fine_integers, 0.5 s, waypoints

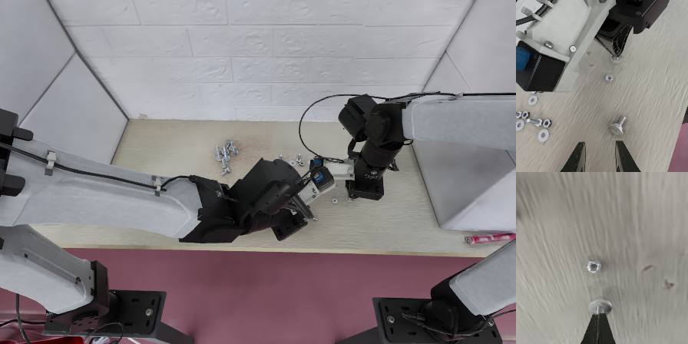R 252 -194 38, 3 2 -100, 98 -18 2, 3. L 196 -65 87, 49 -60 -63, -85 -47 -22, 26. Camera -85 12 569, 60 3 -80, 3 -100 -1
25230,-19396,3838,24083,20152,565,275,19591,-6499,8740,21863,-14483,12022,2561

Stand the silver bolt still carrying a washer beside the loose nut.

24514,-20012,2435,23966,20284,12,0,18859,-6192,6305,22008,-15128,11424,2628
